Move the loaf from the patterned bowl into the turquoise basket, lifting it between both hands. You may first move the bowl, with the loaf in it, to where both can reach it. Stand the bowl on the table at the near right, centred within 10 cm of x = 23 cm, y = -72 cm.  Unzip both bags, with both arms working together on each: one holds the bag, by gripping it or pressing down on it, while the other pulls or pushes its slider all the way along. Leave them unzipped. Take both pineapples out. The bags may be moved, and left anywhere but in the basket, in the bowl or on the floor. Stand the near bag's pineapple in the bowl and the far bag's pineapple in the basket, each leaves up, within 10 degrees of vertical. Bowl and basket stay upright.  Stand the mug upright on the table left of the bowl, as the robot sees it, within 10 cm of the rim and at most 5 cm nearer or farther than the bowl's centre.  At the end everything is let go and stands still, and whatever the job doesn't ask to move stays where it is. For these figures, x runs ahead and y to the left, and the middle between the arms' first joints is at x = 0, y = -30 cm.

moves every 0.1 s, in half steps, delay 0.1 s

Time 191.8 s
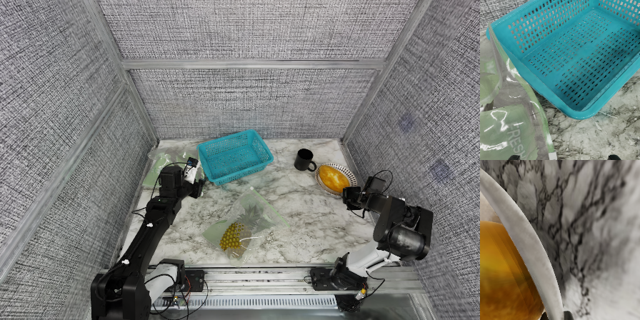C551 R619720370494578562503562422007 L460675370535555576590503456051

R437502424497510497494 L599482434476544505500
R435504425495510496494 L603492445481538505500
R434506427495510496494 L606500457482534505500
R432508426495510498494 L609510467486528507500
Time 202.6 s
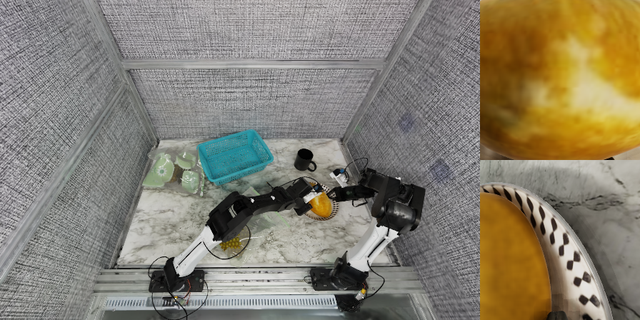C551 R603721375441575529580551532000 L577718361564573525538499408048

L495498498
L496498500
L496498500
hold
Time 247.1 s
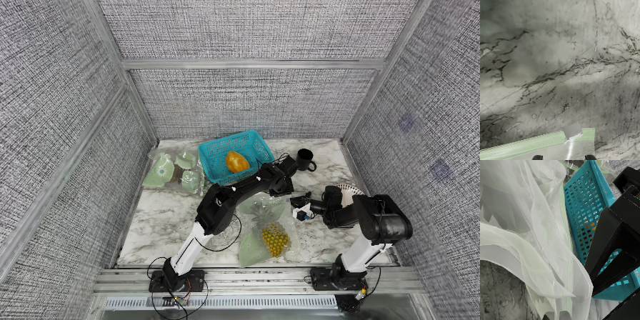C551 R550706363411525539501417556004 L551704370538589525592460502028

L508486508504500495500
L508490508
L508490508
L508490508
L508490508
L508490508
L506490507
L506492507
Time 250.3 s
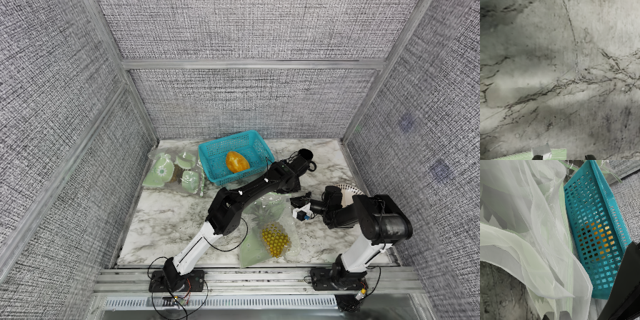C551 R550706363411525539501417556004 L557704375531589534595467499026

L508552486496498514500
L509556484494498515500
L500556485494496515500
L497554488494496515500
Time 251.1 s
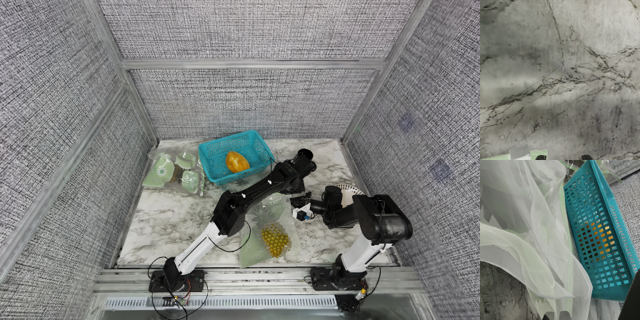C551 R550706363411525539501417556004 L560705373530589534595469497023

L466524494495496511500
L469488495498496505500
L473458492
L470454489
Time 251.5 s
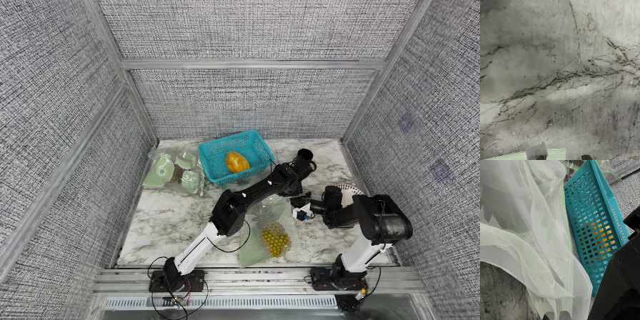C551 R550706363411526539501417556004 L558705372529590533595470498023

L470474489497496507500
L475492491497496507500
L480506496497496507500
L483508499497496507500
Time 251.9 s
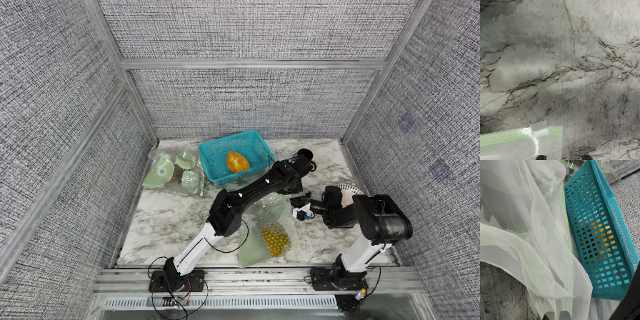C551 R550706363411526539501417556004 L557701371529590533596470498023

L484508497498496505500
L485506500498496505500
L485508500498496505500
L485506500498496505500
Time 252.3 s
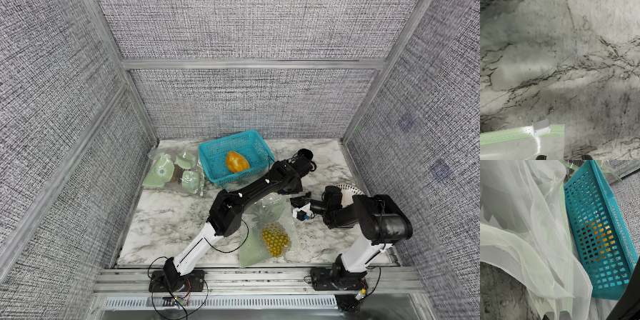C551 R550706363411526539501417556004 L556701370528590532596471498023

L485506500498496505500
L487506501498496505500
L487506501500496504500
L487506501
L487508501
L488506501
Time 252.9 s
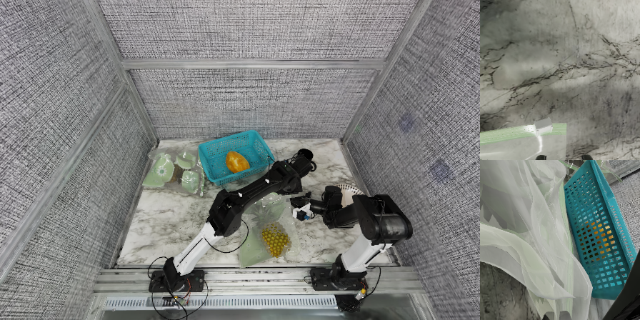C551 R550706363411526539501417556004 L556701370527591532596472498023

L490504502
L490504502
L490504502
L490504502
L490504502
L490504502
L490504502
L490504502
L490504502
L490504502
L467476511504498506500
L441450520507498510500
L415426530510498513504
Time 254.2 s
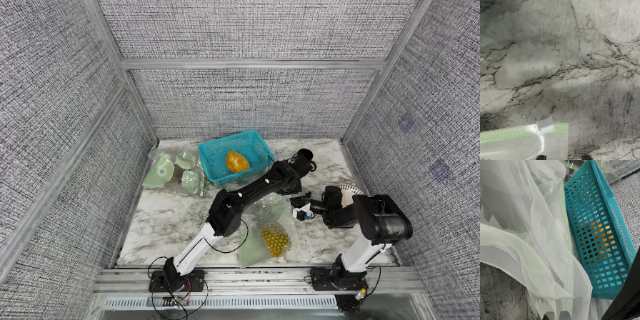C551 R550706363411526539501417556004 L554699371527590533596472498023

L398418533513498515500
R500498500500500500514 L385430532512500518507
R499496502500500500505 L379448527509502519505
R499490506500500500518 L370466528506504520507
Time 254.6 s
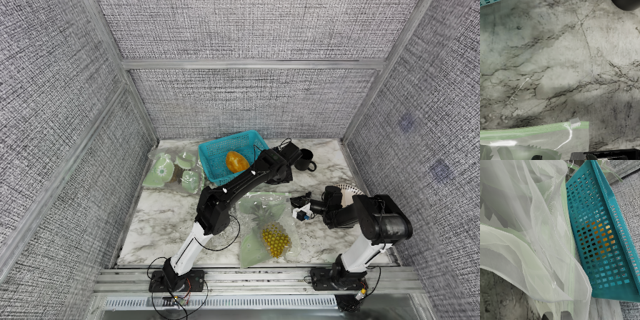C551 R550707363412527539500418557013 L539683377525588541597474497031

R498478510504500502512 L363474529506504520505
R498468514506498501527 L361474533508504517507
R497458521510498502518 L368468536511506514505
R498454525512498503527 L374470538512506512507
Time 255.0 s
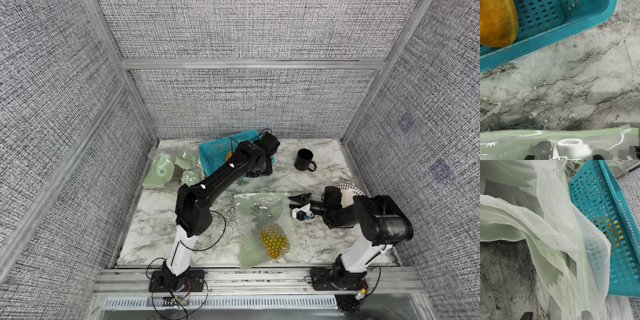C551 R551707363412529539500420560040 L516677381518588543598481497039

R497456523512498503518 L378474538512508512505
R497456523510498502527 L378484538510508513507
R497454523510498502518 L380490539508508512505
R503452523512498503522 L384498540507510510509
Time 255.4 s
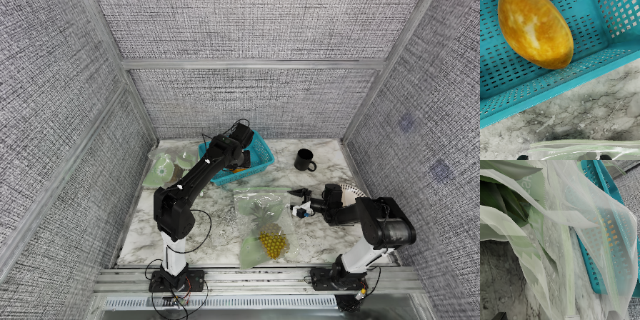C551 R551704365412529539500420560074 L495671388514586549599486497048

R510454522512500503513 L386502539505510509506
R533458515512504503508 L390508541505512509509
R552460510512508503500 L394512543506512507506
R565460502514508504500 L396514543506512507509
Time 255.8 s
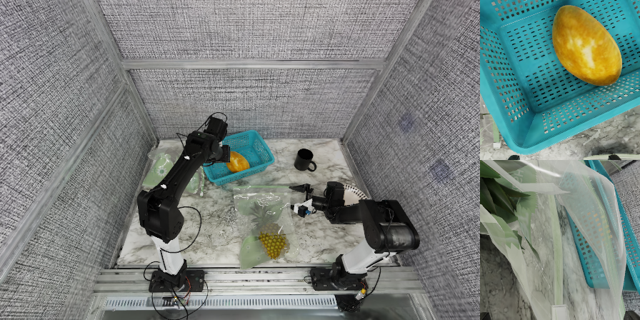C551 R556702367415530543503420560087 L474670395510585552599491496059

R562462494512506503500 L396514543507512505506
R558466486511504505500 L397512546507514505509
R557468484509502504500 L397512546507514503506
R551464490504506506500 L398514547507514505509
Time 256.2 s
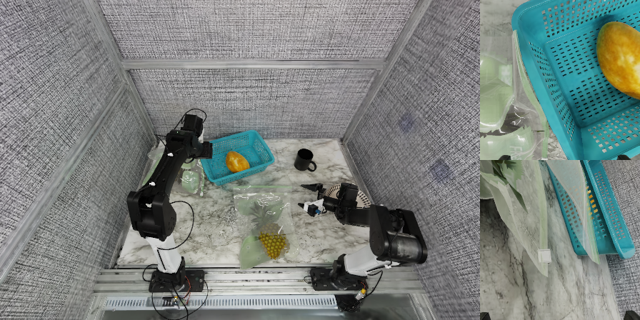C551 R568701367420530552508419559087 L453670401507583555600494496070

R543458497499510506500 L401518550507514505506
R530444516490518507496 L411524557505512504508
R524438530482524505500 L418530562504512502506
R523438541473532506494 L429536562502512501500
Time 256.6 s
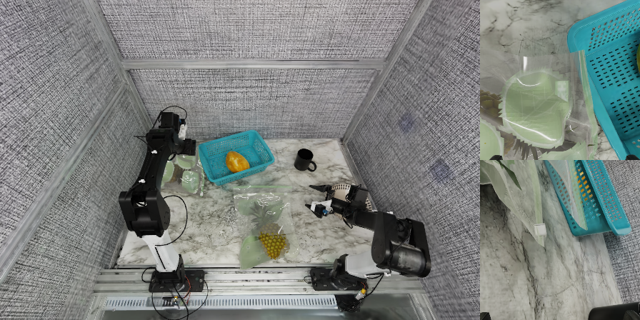C551 R574697367425533557514424563084 L435670407505582558600498494081

R524442544466538507500 L436538561503512499500
R523448543462542507495 L447540562501510498500
R521450542459544508500 L455542561501510498500
R521454546459546508495 L460546561499508497500
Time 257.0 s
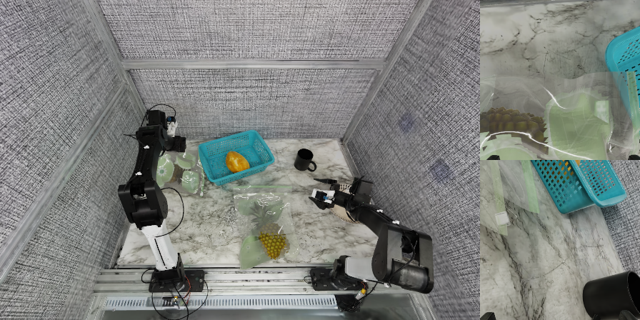C551 R578692373436544563528436572079 L424673415505581559600499493081

R519456550459548508500 L463550558497508497500
R515462555459548508493 L462554556497506497500
R511466559460550506494 L462558551495506496500
R507480569457552507491 L477552532492506494500
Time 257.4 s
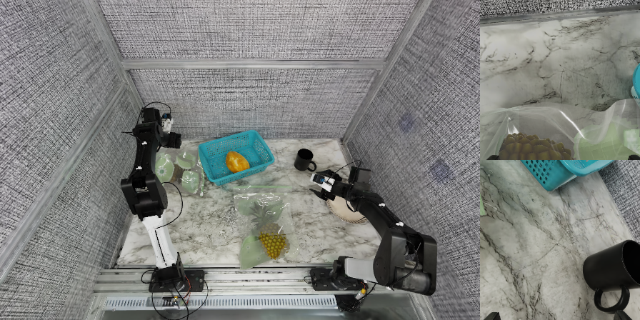C551 R580688380450557565544452576071 L417676424505579561600501492081

R505488572457554507493 L490542517492506494500
R503494578457556507490 L503536503492504494500
R499492581458556506494 L508532501494504493500
R497492582460556506491 L507532503494504493500
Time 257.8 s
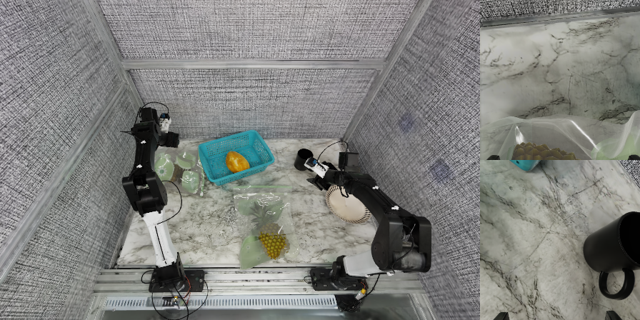C551 R580690390464573558561471574060 L415677426505580560600501491081

R497492582460558506494 L507532503494504493500
R496494577460558506490 L507532503493504495500
R493496576460558506493 L505532502493502495500
R490498572460556506491 L505532502493502495500
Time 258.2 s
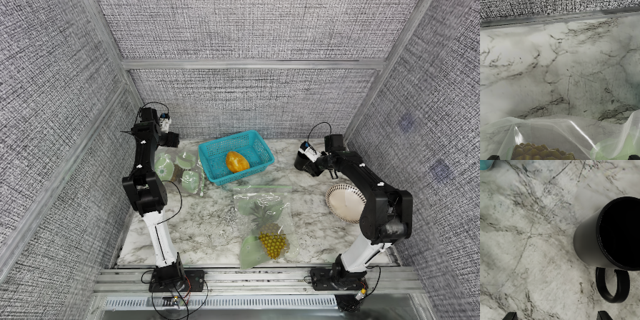C551 R579691403478585548578486561049 L415677426505580560600500491081

R489502569460556506494 L505532502493502495500
R487518579462552507495 L505532502493502495500
R485534589464546506500 L505532502493502495500
R488532558475534507500 L505532502493502495500
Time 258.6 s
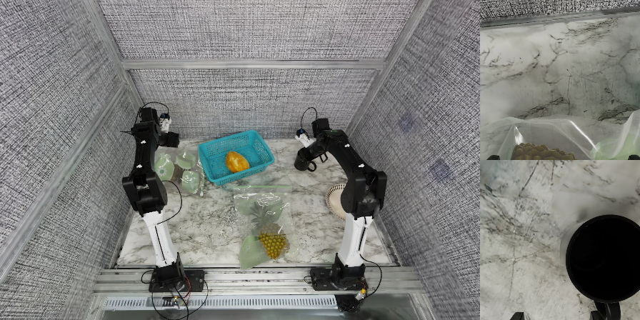C551 R577693418487592536591497542042 L415678426506580560600500490081

R492520518483522503500 L505530502493502495500
R493500486489512504500 L504524502495502496500
R492478503503508503500 L502514501
R488478517508504506500
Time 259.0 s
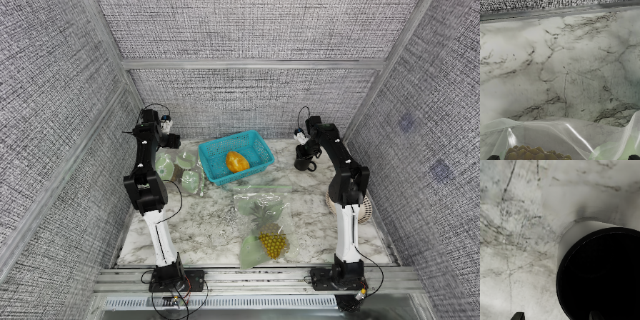C551 R578699418490596526594501535042 L416681426508581558599498490081

R487480519511504505500
R487478520511502505500
R488478523511502505500
R488478523511502505500
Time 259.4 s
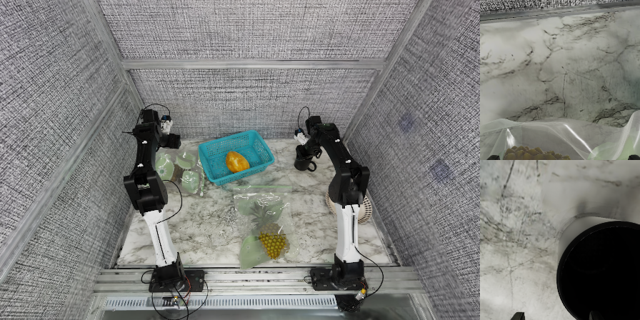C551 R578699417490596525594501535042 L416681426508581558599498489081

R487478525513502506500
R488484523511502505500
R488486523511502505500
R488486523511502505500
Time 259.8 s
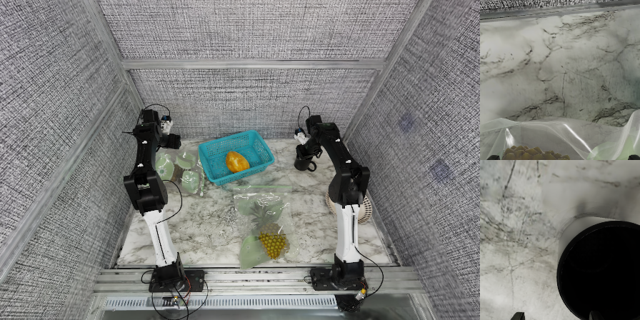C551 R578698417490596525594501535042 L416681426508581558599497489081

R488486523511502505500
R485504528511502505500
R482522536511502505500
R480542539511502505500 L500508500497500501500
R480558539507502503500 L500516500496500500500
R482562540507502503500 L501536498488500501500
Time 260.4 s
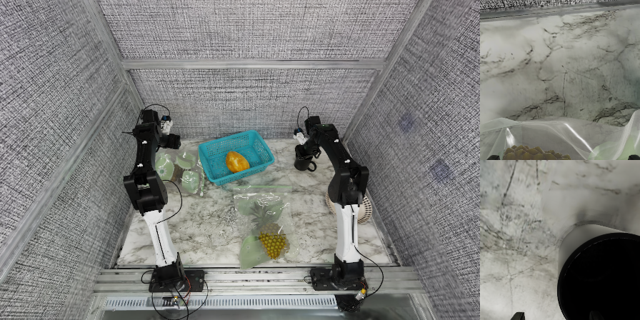C551 R577702419490596527594501534042 L416682426508581558599497489081

R483556543509502504500 L501554498484498502500
R486534536509502504486 L502564496481498503500
R489518530509500504486 L502560496482498505500
R488510521507500503480 L500552496482498505500
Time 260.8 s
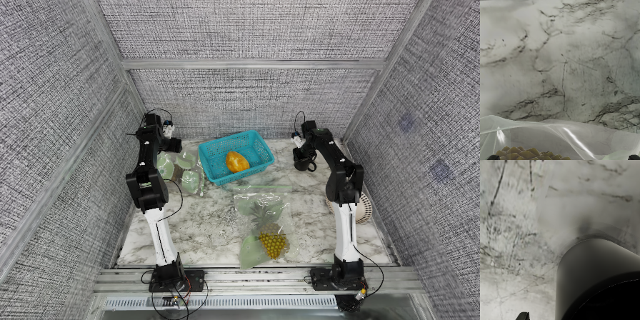C551 R576708422490596528594500534029 L415692426509586551599496490081

R488508517505500504487 L500552496482498505500
R487508514505500504483 L502548495482498507500
R488508512503500503490 L505546489482498507500
R489496500502500505489 L509532475479498508500
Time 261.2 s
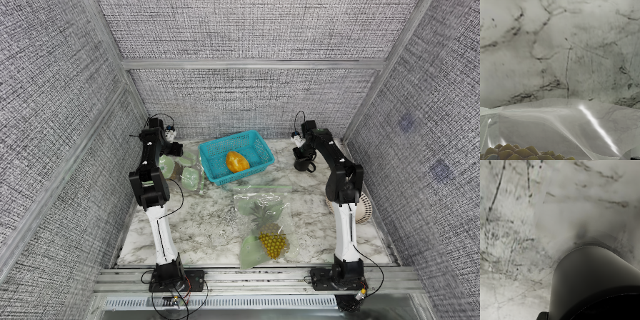C551 R576708423491595529594499533008 L415701425508590544600495491081

R492482488502500505492 L514520464475498507500
R494462469503502503493 L516518448471496507500
R498442451503502503493 L519520436465496504500
R496430430503506503493 L521522424463496504500
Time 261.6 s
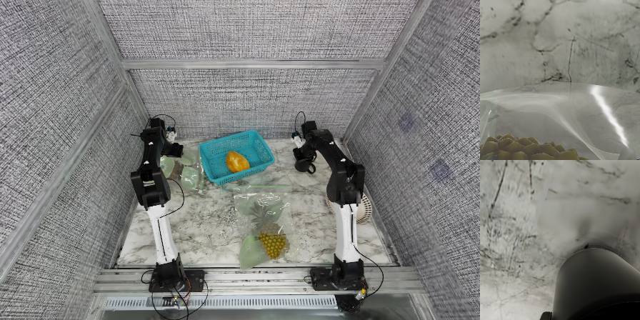C551 R576708419490596527594500533008 L415700424506591541600497492081

R493418422507510503493 L521520409459496504500
R488414418515516505493 L523520394456496505500
R486410417523518503493 L522520385453496503500
R489420421527522503493 L520520380453496503500
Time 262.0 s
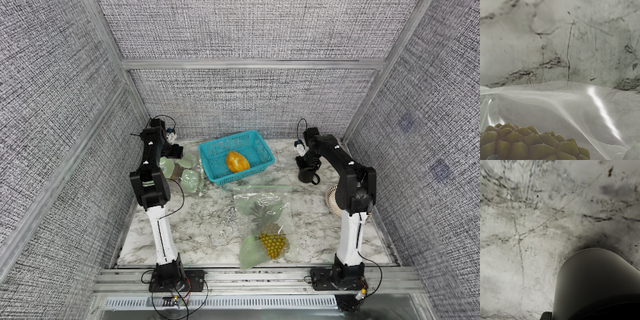C551 R576705399492598518596503529008 L415699418504593535600497495081

R490430428530522502493 L522522381453498503500
R493448431530522502493 L523522379455498502500
R496462430527522503493 L521522378455496502500
R497472433527522503493 L521520378457496503500
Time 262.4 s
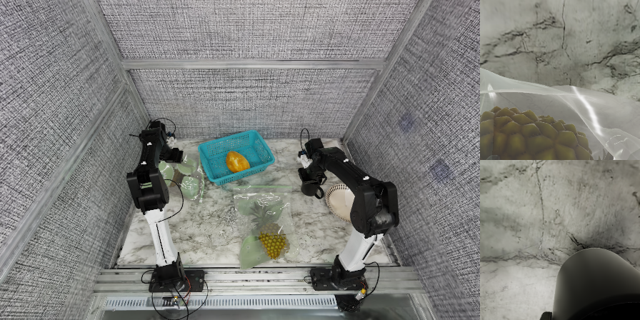C551 R575702379494598520598502521008 L417699408504596527600497496081

R499476438527522503493 L519520382459496504500
R497482457527520503493 L522518381462498503500
R497486472527518503493 L523518383463498504500
R496494498525514502493 L524518386465498504500
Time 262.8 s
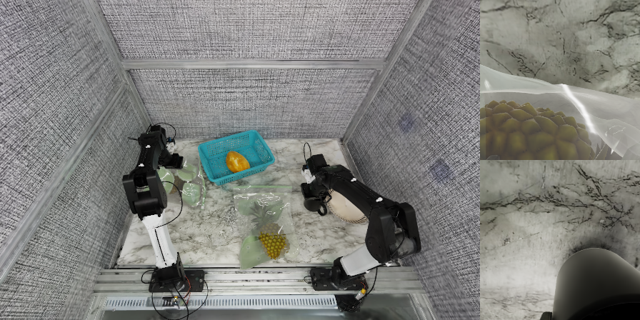C551 R576705363496598522599501513008 L419699397504598521600496497081

R496500514525510502493 L525518389468498503500
R494502528525508502493 L526518391468498503500
R495506535525506502493 L526518391468498503500
R495506535521504503493 L526516396468498503500
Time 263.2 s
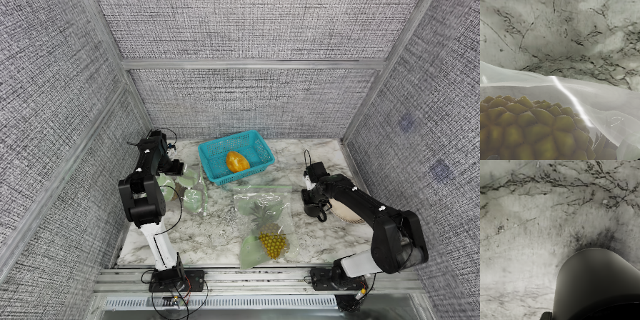C551 R576708361497597526600500510008 L421698388504598518600497498081

R500500500500500500493 L500500500500500500500
L500500500
R500490500 L498500505
R500490500 L502498495
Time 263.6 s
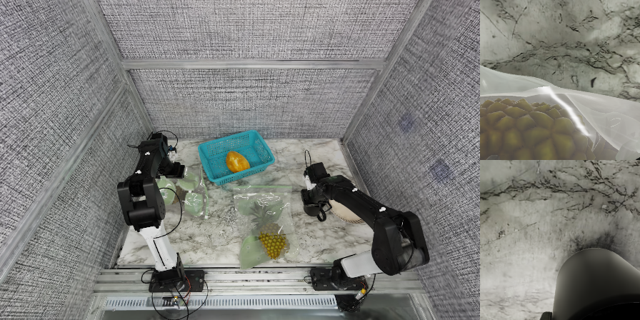C551 R576708361497596526600500510008 L422699386504598518600497498081

R499490502 L504496491
R499490502 L505496489
R499490502 L503496488
R499490502500500500514 L505496474493500501500
R498490504502500501507 L507498459488500501500
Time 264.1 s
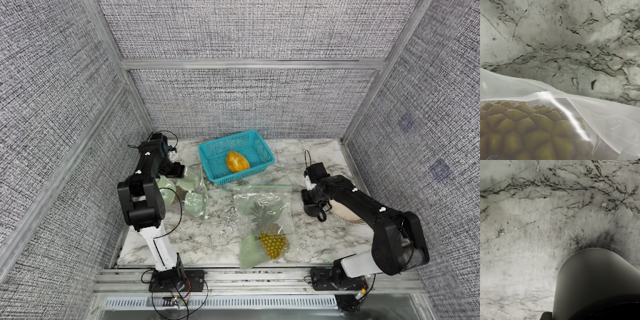C551 R576708360497597525600500510008 L422699387504598519600497498081

R499490506504500502518 L506498446485500504500
R496488514505500502510 L507496435482500505500
R495484515507500503520 L507496431481500505500
R494482515507500503513 L506496428478500506500
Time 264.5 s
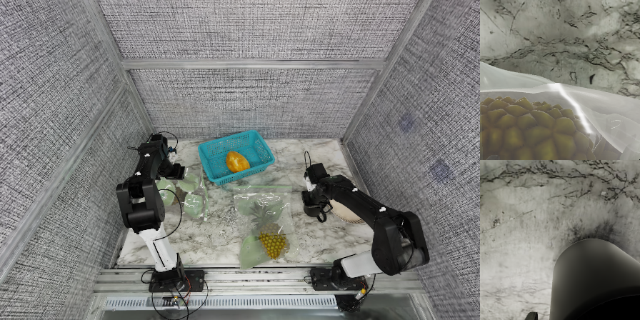C551 R577708358498597522600499510031 L423698383504598518600497498081

R493452510507500503507 L504492447478500506500
R494422504509500504500 L502486466481500505500
R491398500512498503500 L502470481483500503500
R490390493514494502500 L501458498488498501500
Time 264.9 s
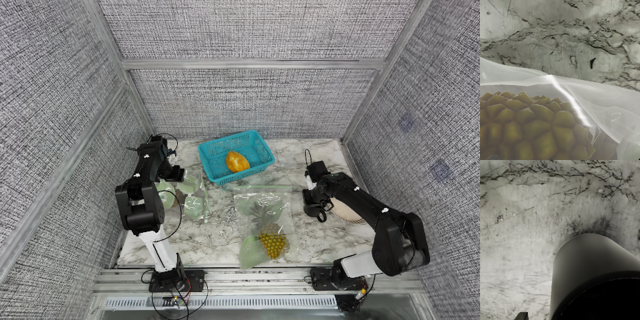C551 R576701358498597523600500510038 L423697380503599513600497498081

R474400491515484500500 L502436501497496497481
R461410489519474497500 L505420493501496494481
R439420495524460495500 L512416488505494489474
R425422502531452494500 L518416488506492485484
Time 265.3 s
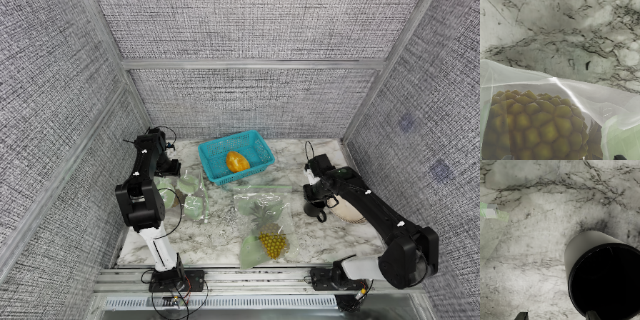C551 R570688356496596529598498521038 L423688384505598517600495498056

R417420509537446495500 L531434494510490483479
R415418515542444494500 L541444501513488480487
R413416518545444496500 L558462512516488479482
R409416523547442499500 L566466523520486478488
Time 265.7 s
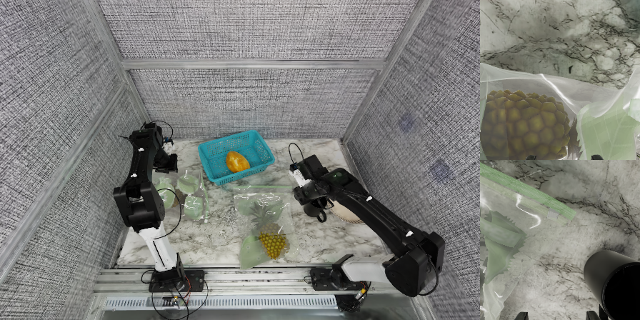C551 R557680355490592538587490549038 L426683385513597521599486501030

R399422521548444501495 L576472531523486477482
R393430518548444501495 L580476537526486476488
R381444511547448503500 L577476543528486477482
R377452507546450505500 L574474546530486476487
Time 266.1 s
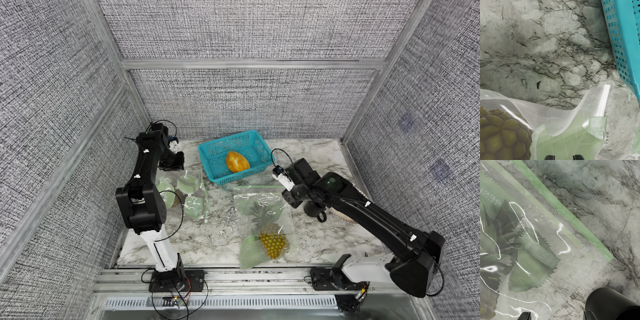C551 R542675354480586546567478571034 L437684390522593529597476505003

R368470503543454506500 L554468537525488483500
R360490499541456505500 L533464525520490489500
R356508493538458504500 L515462515516492494500
R355514491537460505500 L511466505511496496500
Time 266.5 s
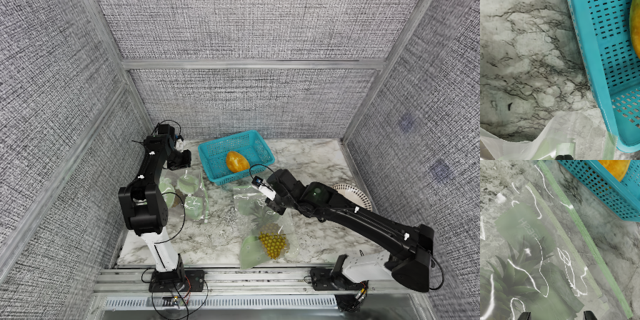C551 R522675349468580551545465582034 L442684394526589537595470507000

R354508490538460508500 L512468499508498497500
R352506489537460510500 L510470498507498499500
R352506489535462511500 L510470498507498499500
R352510489534464513500 L508470497507498499500
